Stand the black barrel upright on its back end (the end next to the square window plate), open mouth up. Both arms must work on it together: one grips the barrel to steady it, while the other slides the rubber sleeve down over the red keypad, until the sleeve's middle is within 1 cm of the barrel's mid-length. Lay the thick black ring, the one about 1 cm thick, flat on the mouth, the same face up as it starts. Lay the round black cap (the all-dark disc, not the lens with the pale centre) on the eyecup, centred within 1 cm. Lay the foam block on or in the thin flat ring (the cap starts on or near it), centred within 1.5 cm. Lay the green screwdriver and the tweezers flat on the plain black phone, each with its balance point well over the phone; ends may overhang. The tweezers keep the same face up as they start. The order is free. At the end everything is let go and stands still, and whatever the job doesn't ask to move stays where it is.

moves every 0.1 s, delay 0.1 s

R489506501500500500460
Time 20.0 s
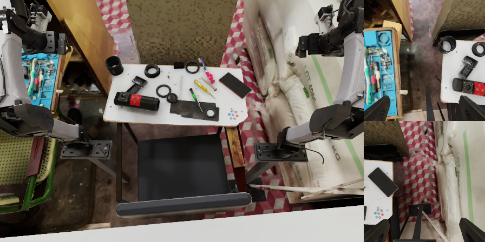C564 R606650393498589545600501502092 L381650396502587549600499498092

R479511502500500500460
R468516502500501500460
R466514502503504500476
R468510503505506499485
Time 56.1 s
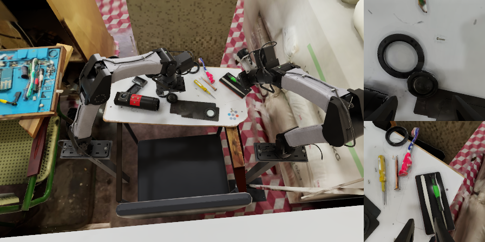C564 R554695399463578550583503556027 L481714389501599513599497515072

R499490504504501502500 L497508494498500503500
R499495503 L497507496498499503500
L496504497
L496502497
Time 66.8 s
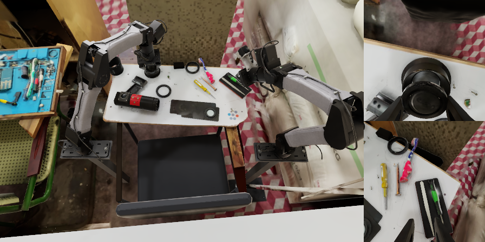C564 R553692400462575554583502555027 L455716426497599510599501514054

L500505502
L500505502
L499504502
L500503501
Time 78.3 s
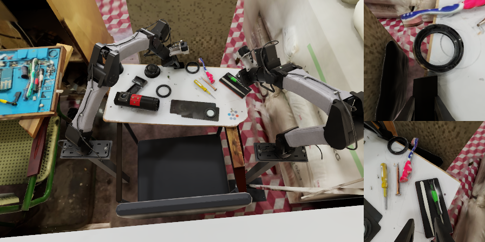C564 R553692400462575554583502555028 L488722436556583505509500400024

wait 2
L500489500
L500478500
L494469486500504500500
L488462472500508500500
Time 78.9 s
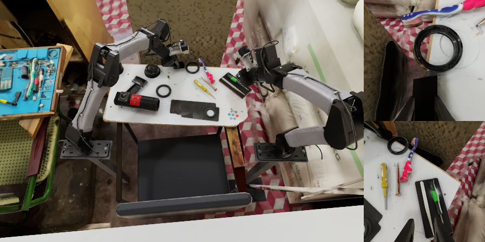C564 R553692400462575554583502555028 L487720436556583505509500400024

L482469459499511501500
L480480453498513500500
L482494453497514500500
L483502452497515500500
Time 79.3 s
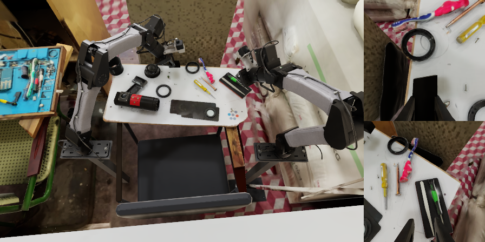C564 R553692400462575554583502555028 L481711426555584502502502400024

L485500454498515499500
L487495456500515497500
L491491460501514496500
L494492465501513496500
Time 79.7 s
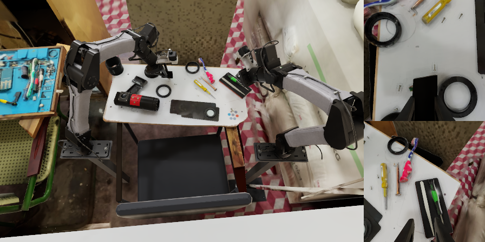C564 R553692400462575554583502555028 L473711411552585493489499401024

L496495469501512496500
L498498472500511496500
L499499475499510497500
L502498482499508497500
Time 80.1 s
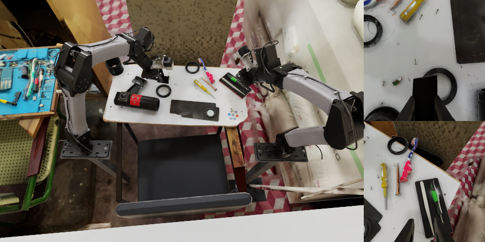C564 R553692400462575554583502555028 L469710404553585490481500402024

L503501485499506497500
L502504486498505497500
L502507486498505498500
L503507487498505497500
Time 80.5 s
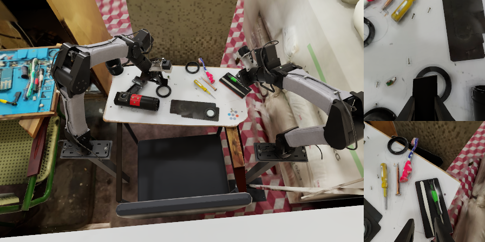C564 R553692400462575554583502555028 L469711402552584489479501402024

L503506488498505497500
L503507487498505497500
L504503489499504497500
L505502491499503497500
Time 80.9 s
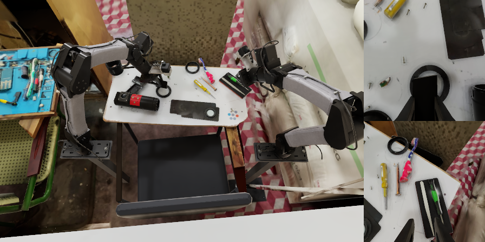C564 R553692400462575554583502555028 L468714401552584488477500403024

L505499492499503497500
L506498492499503497500
L505498492498503498500
L504499491498503498500
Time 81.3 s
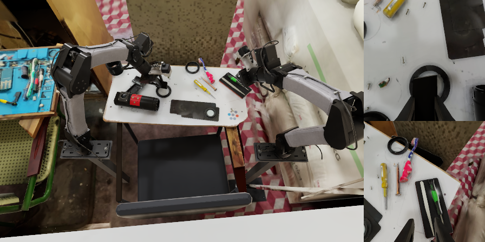C564 R553692400462575554583502555028 L468714401553584488477501403024

L503499492498503498500
L502500494
L501500497
L500500498
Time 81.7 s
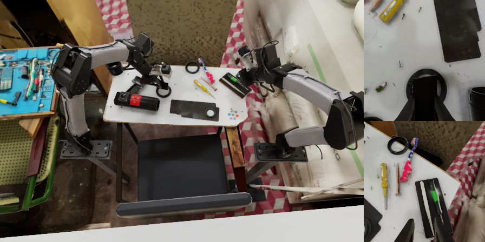C564 R553692400462575554583502555028 L469713399554583486475501403024

hold
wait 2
L500506499
L501510499
L501513498
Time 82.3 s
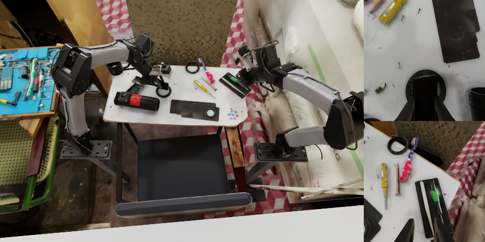C564 R553692400462575554583502555028 L469714399554583486474500403024

L502513499
L502514501
L502514503
L501515503
